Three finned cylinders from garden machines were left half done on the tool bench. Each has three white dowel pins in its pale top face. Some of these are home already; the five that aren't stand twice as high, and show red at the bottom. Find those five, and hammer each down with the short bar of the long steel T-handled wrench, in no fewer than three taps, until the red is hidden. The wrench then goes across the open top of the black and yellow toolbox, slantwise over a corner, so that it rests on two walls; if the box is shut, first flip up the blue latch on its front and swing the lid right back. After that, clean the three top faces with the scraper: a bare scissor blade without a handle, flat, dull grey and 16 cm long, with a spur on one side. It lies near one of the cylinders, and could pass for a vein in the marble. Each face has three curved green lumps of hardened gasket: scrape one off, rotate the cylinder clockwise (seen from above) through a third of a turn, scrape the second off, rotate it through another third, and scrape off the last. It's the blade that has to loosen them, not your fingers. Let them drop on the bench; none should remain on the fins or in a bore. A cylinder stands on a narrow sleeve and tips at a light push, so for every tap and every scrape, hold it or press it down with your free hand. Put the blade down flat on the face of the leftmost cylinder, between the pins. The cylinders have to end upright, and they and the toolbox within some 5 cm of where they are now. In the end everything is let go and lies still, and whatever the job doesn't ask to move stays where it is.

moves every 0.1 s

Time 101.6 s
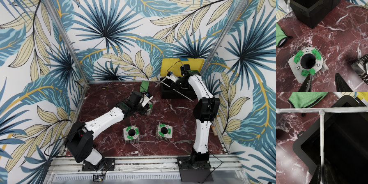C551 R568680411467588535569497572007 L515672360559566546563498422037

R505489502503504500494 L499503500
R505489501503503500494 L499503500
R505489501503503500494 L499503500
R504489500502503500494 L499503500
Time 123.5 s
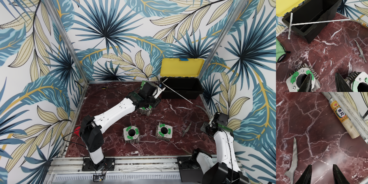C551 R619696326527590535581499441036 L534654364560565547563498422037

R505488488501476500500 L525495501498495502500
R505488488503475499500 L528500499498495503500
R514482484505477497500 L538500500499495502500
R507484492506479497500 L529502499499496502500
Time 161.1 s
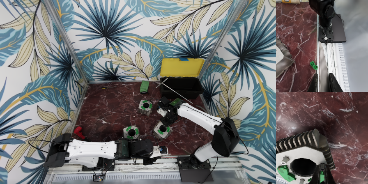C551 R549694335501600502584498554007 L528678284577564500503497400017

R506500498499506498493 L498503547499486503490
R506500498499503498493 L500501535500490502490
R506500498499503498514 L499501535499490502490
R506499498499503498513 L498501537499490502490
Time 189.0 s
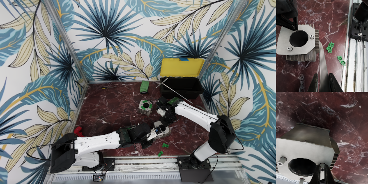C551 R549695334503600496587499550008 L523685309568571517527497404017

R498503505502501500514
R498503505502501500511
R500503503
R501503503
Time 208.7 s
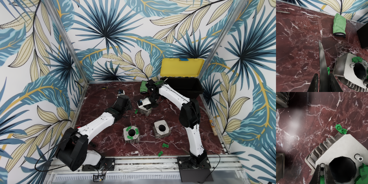C551 R516694368468594489466499594007 L479679374517563576595469504017

R490497516506531502493
R490497516505533501493
R491496516505533501493
R492496516504534501493
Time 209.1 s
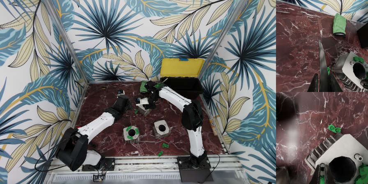C551 R513694368466594498491499600007 L479679374517563576595469504017

R494496516505534501493
R495496516505534501493
R496496516504534501493
R497497516504534501493
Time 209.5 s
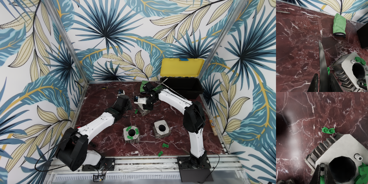C551 R511694369467594508518498598007 L479679374517563576595469504017

R498497516503534500493
R498497516503534500494
R497497516503534500493
R498497516503534500493
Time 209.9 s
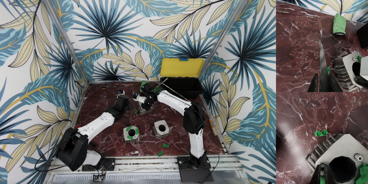C551 R509694371470594516544498590007 L479679374517563576595469504017

R499496517503534500493
R504498513501534498493
R508501509500534496493
R511502507499534494493
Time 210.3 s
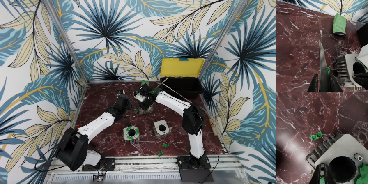C551 R508694372475594523567499575007 L479679374517563576595469504017

R512502506499534494493
R512502507499533494493
R512503507500533494493
R512503508500533493493
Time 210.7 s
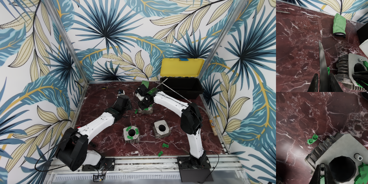C551 R508694373483595528584499554007 L479679374517563576595469504017

R513503508500533493493
R515503508500534493493
R516503507501534492493
R518503507501533492493
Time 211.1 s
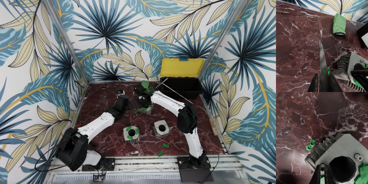C551 R507694375491595530596500530007 L479679374517563576595469504017

R519503506501533491493
R520503506501532491493
R521503506501531491493
R518502507501526492493
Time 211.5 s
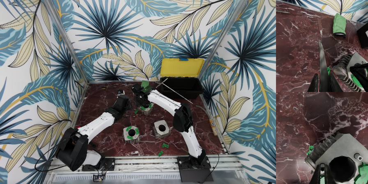C551 R506694377499595531600500504007 L479679374517563576595469504017

R515502507501521493493
R510501507502512495493
R506501506502506496493
R506501505502503496514
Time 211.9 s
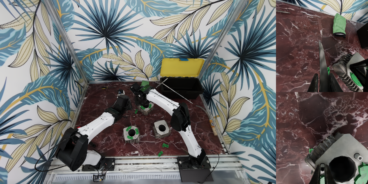C551 R506694378502595531600500494008 L479679374517563576595469504017

R506501505502503496513
R506501505502503496511
R504503505502502497500
R503503505502502497500
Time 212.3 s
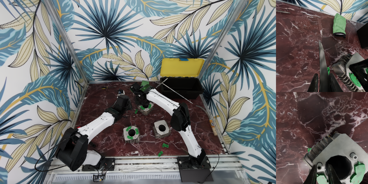C551 R507693378503595531600499494019 L479679374517563576595469504017

R503504506502502497500
R503504506502502498500
R501506504
R499508501
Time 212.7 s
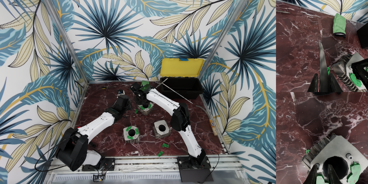C551 R508692379506594533600497493019 L479679374517563576595469504017

R498507500
R498491500502500502500
R498477500504500505500
R498462500507500507500
R499448501509500510500
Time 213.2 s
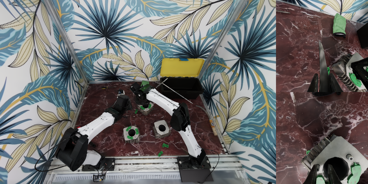C551 R508692379505594534600497492019 L479679374517563576595469504017

R499448500509500509500
R502445500509497509500
R503448501508494508500
R507463501504487504500
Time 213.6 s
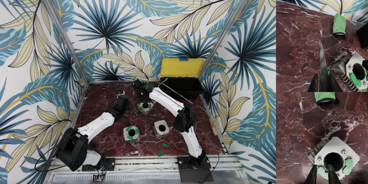C551 R508682380500592539600502494019 L479679374517563576595469504017

R509475500501480500500
R512486501498475498500 L512500494499504500490
R512493499496472497500 L524500488499508500490
R510495497496470498500 L536502481498512501490
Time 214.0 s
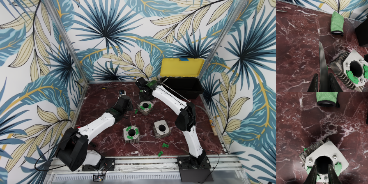C551 R514683382499594535599497512019 L483679372521563575595469500017

R508494495496470499500 L541503478497514501490
R503489494498475502500 L529503483498510501490
R502486495499475503500 L528504483498510502490
R503486496500474503500 L530506481498511502490
